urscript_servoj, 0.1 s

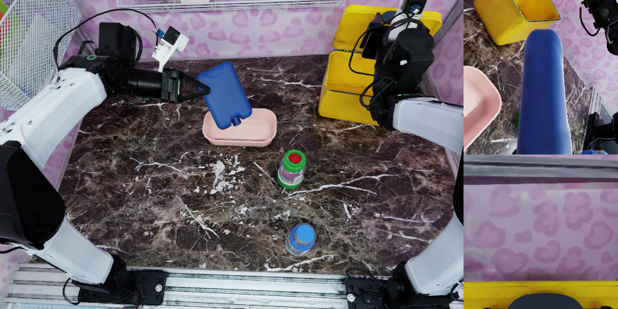R joints 4 106 64 46 19 -1, 548 -315 277, 97 -25 6, -25 -97 1, 65. L joints -6 102 85 -40 65 5, 386 107 250, 13 -92 -36, -60 -36 71, 25. Camera -4 -8 699, 46 9 -88, 4 -100 -8
servoj([0.0748, 1.8454, 1.1092, 0.8112, 0.3231, -0.0218]) # right
rq_move(76) # right
servoj([-0.1114, 1.7731, 1.4775, -0.6911, 1.1307, 0.0879]) # left
rq_move(187) # left

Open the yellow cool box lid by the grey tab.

servoj([0.0722, 1.8457, 1.1065, 0.8000, 0.3141, -0.0218]) # right
rq_move(80) # right
rq_move(255) # left
